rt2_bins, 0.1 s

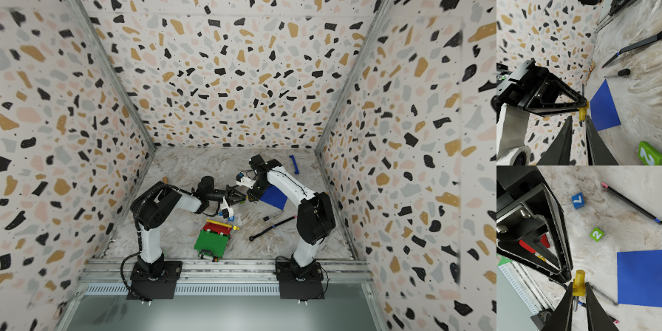R 281 -95 132, -4 31 -95, 83 -52 -20, 17. L 284 -57 133, -5 -100 -8, -18 9 -98, 20. Camera -133 -52 872, 64 -3 -76, 0 -100 4

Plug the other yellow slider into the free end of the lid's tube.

0 128 128 128 128 128 128 255 128 129 128 128 128 128 203
